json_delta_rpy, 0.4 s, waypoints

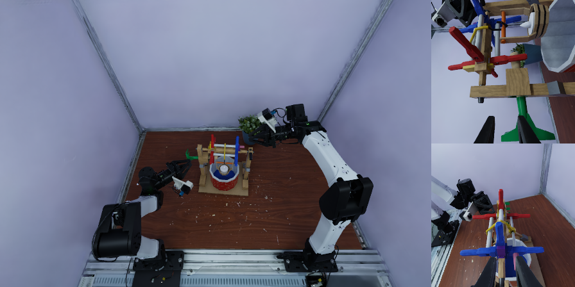R 390 -79 333, 5 96 -27, 98 -11 -19, 25. L 342 191 214, 60 -80 3, 7 2 -100, 28. Camera -104 50 895, 64 3 -77, 1 -100 -3

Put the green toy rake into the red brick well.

{"right": {"position": {"x": -26.3, "y": -30.6, "z": 9.9}, "rotation": {"roll": 0.0, "pitch": 0.1, "yaw": 1.6}, "grip": 0.28}, "left": {"position": {"x": -13.6, "y": 31.0, "z": -23.1}, "rotation": {"roll": -0.3, "pitch": 5.8, "yaw": 1.6}}}
